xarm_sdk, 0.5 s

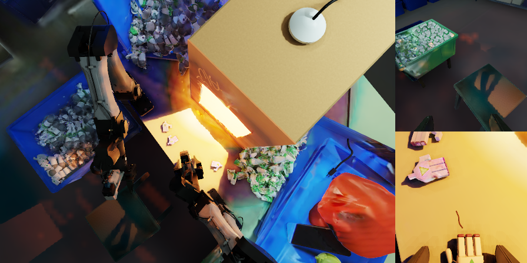R 12 -55 16, 28 65 -70, 92 -39 0, 64. L -218 -4 173, -51 -74 -44, -82 57 -1, 54. Camera 79 -42 974, 4 6 -100, 80 -60 0
right.set_servo_cartesian([12.4, -54.7, 15.8, 179.7, -45.3, 67.0])
right.set_gripper_position(593)
left.set_servo_cartesian([-218.5, -4.3, 173.2, -179.1, -64.2, -125.6])
left.set_gripper_position(501)

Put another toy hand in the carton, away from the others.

right.set_servo_cartesian([12.9, -53.5, 13.3, 179.4, -44.2, 68.1])
right.set_gripper_position(603)
left.set_servo_cartesian([-218.4, -4.3, 173.1, -179.2, -64.3, -125.3])
left.set_gripper_position(509)
